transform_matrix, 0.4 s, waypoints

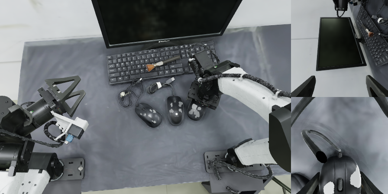R 218 -214 21, 0 0 -100, -42 -91 0, 58. L 205 169 249, 61 -78 -14, -9 11 -99, 82. Camera -16 -2 821, 31 -1 -95, -5 -100 0
right matrix: 0.909 -0.416 -0.004 0.218 -0.416 -0.909 0.000 -0.214 -0.004 0.002 -1.000 0.021; gripper: 0.058
left matrix: -0.788 -0.087 0.610 0.205 -0.616 0.112 -0.780 0.169 -0.001 -0.990 -0.142 0.249; gripper: 0.082

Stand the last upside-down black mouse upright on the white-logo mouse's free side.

right matrix: 0.910 -0.414 -0.008 0.218 -0.414 -0.910 0.006 -0.214 -0.010 -0.002 -1.000 0.020; gripper: 0.076
left matrix: -0.791 -0.087 0.606 0.205 -0.612 0.108 -0.783 0.170 0.002 -0.990 -0.139 0.248; gripper: 0.084
